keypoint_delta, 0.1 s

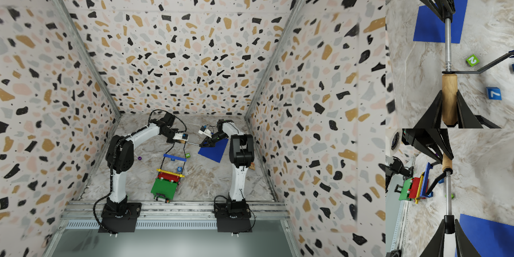R 90 770 501, -78 60 -16, 19 47 87, 18. L -59 763 530, 54 83 12, -24 29 -93, 24. Camera 872, 3 76 64, 100 -4 0

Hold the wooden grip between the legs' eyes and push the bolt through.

R500499500504510515498494485 L499501503506492524494506480
